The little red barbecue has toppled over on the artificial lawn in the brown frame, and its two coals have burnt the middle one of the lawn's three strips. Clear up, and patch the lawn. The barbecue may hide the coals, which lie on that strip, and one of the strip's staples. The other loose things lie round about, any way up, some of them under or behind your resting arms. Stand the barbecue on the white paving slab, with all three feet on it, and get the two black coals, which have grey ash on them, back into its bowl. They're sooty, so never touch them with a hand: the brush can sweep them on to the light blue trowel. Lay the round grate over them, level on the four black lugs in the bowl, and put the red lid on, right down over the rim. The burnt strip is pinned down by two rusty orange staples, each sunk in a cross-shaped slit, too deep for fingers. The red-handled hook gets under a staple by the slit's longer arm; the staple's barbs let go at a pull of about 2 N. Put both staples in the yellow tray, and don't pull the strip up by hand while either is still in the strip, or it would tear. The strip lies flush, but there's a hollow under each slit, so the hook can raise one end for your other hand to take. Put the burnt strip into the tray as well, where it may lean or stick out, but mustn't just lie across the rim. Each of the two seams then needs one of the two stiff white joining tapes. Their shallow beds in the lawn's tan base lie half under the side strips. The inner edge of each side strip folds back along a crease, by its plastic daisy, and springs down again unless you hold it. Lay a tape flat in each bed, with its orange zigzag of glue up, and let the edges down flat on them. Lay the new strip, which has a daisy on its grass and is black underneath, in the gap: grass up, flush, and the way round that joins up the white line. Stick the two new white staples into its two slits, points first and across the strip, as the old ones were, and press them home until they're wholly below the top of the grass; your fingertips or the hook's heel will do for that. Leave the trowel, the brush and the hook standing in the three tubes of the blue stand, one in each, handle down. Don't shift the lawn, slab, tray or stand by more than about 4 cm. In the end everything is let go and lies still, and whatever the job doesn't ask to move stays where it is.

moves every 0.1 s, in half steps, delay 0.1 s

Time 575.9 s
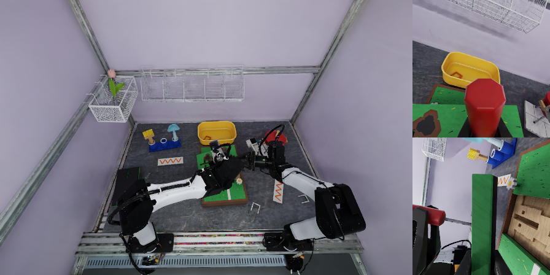C550 R532675357406523525528594520018 L516660361501525597594466508020

R501480504474516476490 L521494503504506485490
R503480498475516478490 L517508500500506493490
R502470492487508485490 L512540497491508508490
R493448493 L514586495484512526490
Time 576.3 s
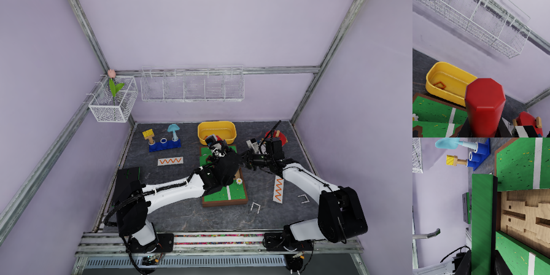C550 R533678358413541528542591497018 L517645362502513599583445506020

R490432500518494505490 L519616497477514537490
R487428506524492510490 L521624495475516541490
R486424507525490512490 L521626495474516544490
R484422508528490513490 L521628495474516544490
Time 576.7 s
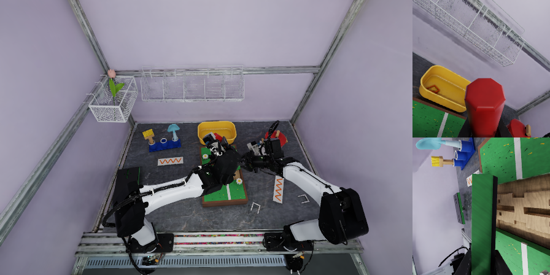C550 R534681356416548527547588489018 L516642362501511599581441506020

R482420510529488514490 L521628495474516544490
R482420510529488514490 L521628495474516544490
R482418510530488516490 L521628495474516544490
R482418510530488516490 L521628495474516544490
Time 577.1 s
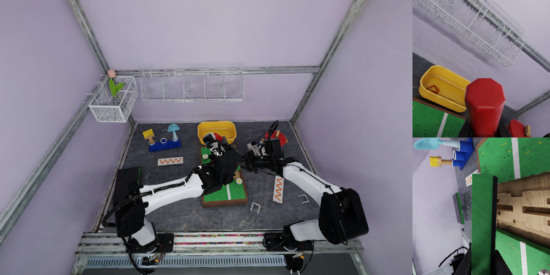C550 R534681356417549527547587488018 L516642362501511599580441506020

R481418511530488516490 L521624495474516544490
R481418511530488516490 L521622495475516541490
R481418511530488516490 L521622495475516541490
R482418510530488516490 L521622495475516541490
R481418511530488516490 L521622495475516541490
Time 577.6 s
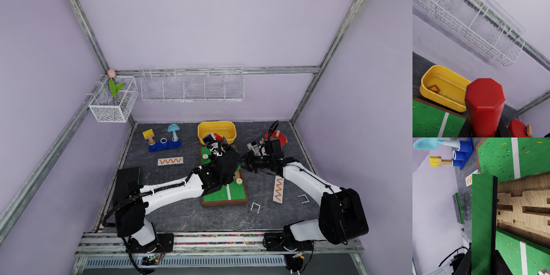C550 R534681356417548527547587489018 L516643362501511599581441506020

R482424510529488514490 L521622495475516541490
R483432507526488514490 L519612497476514540490
R483436504523488513490 L514582495481510532490
R483438504523488513490 L504544495487506521490
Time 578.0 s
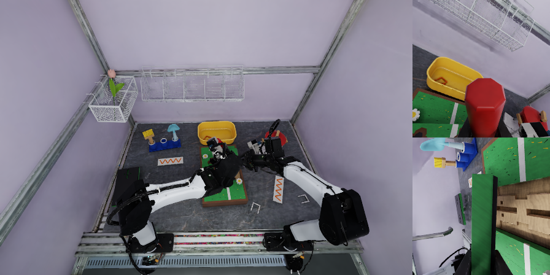C550 R534679357417547528547588491018 L518654362504518598587451506020

R483438504523488513490 L499520496493504512490
R483438504523488513490 L499514496495504511490
R483438504523488513490 L499514496495502511490
R483438504523488513490 L498512497495502511490
